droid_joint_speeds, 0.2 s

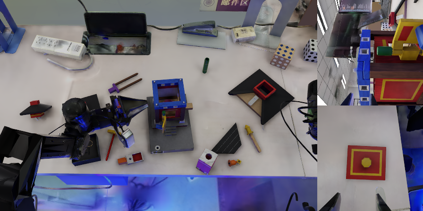R joints -13 103 72 -54 28 81, 304 -467 72, -6 -48 -88, -99 13 0, 35. L joints -15 116 49 68 56 92, 401 47 143, 32 -95 0, 1 1 -100, 19. Camera 0 -2 862, 48 1 -88, -1 -100 -1

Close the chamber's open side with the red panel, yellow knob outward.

[-0.07, 0.02, -0.07, 0.12, 0.00, 0.00, 0.60, 0.00, 0.00, 0.00, 0.00, 0.00, 0.00, 0.79]
